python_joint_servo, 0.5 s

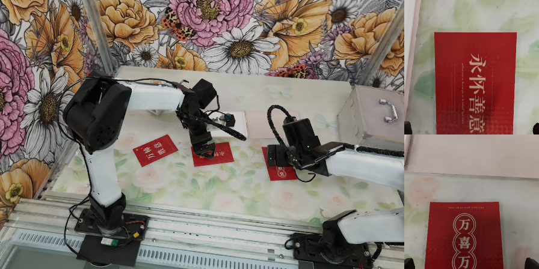R joints 31 70 28 -10 15 17, 277 -195 55, 63 8 -77, 14 -99 2, 95. L joints -34 100 67 -40 13 38, 287 59 61, 10 -34 -94, -96 -27 -1, 94. Camera -246 20 723, 65 7 -76, 11 -99 0
right.servo_j([0.543, 1.226, 0.483, -0.180, 0.254, 0.289])
right.gripper.move(0.095)
left.servo_j([-0.596, 1.749, 1.164, -0.692, 0.222, 0.659])
left.gripper.move(0.094)

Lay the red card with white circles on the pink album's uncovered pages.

right.servo_j([0.543, 1.214, 0.463, -0.155, 0.214, 0.283])
left.servo_j([-0.594, 1.770, 1.164, -0.687, 0.224, 0.666])
left.gripper.move(0.095)
